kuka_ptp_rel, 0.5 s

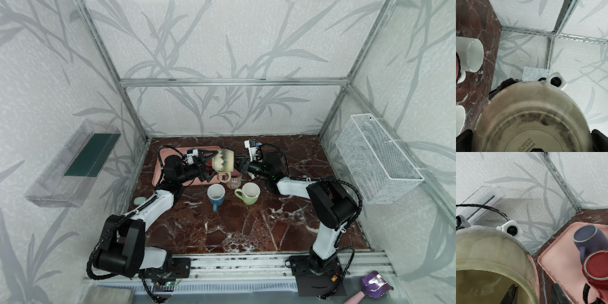R joints 30 106 55 54 -38 40, 381 33 228, 37 93 2, 72 -28 -63, 26. L joints -13 78 41 32 45 -94, 350 97 256, 51 -86 -7, 16 1 99, 95. Camera -128 51 889, 64 -1 -77, -2 -100 0

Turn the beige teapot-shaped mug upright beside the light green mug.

R: PTP_REL {A1 0.03, A2 -0.07, A3 0.14, A4 -0.51, A5 0.01, A6 -0.40}
R: GRIP(0.0)
L: PTP_REL {A1 -0.01, A2 0.11, A3 -0.07, A4 0.13, A5 -0.06, A6 0.54}
L: GRIP(54.1)
